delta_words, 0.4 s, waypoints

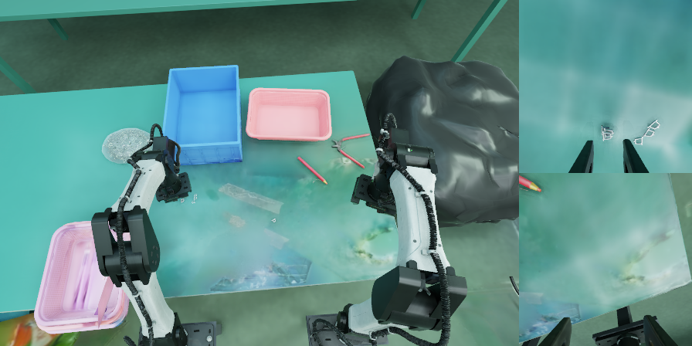R 268 725 261, -1 100 0, 93 1 -37, 59. L -276 867 345, 0 100 2, 95 -1 31, 25. Camera 899, -2 90 44, 100 2 0

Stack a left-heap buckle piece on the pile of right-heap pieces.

R right 0 open 1 L right 13 up 12 near 1 tipaway 1 cw 18 close 7
